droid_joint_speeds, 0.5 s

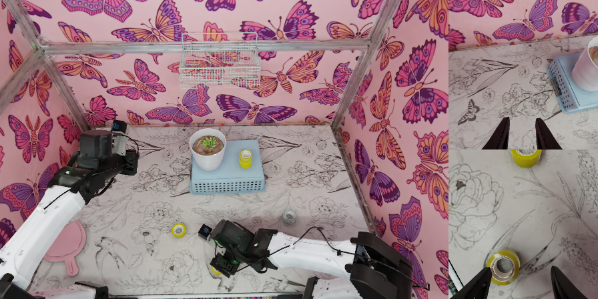R joints 62 76 37 -23 2 2, 143 -41 56, 24 41 -88, 86 -50 0, 68. L joints -13 73 67 -31 -2 -1, 379 228 258, 78 -14 -61, -18 -98 0, 30. Camera -125 -51 892, 63 -1 -77, -2 -100 0

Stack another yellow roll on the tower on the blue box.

[0.10, 0.02, -0.08, 0.11, -0.03, -0.03, 0.26, 0.00, 0.00, 0.00, 0.00, 0.00, 0.00, 0.67]
